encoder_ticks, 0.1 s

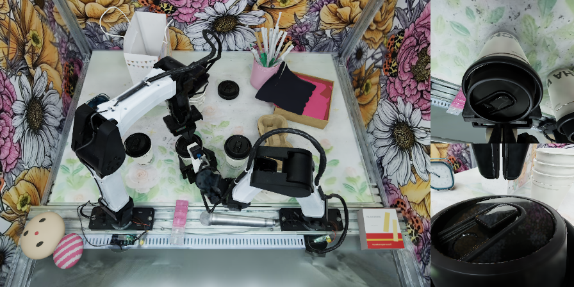R joints 78 118 39 62 48 12, 208 90 69, 86 48 -20, 49 -87 2, 78. L joints -36 102 93 -87 14 -65, 218 94 162, -24 -13 -96, 49 -87 -1, 4. Camera -183 24 889, 46 -2 -89, 0 -100 2
2939,3388,2490,2751,2596,2183,78,1638,3212,3105,1053,2210,1313,4

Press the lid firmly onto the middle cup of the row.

2939,3388,2490,2751,2596,2183,75,1632,3217,3088,1076,2211,1307,5
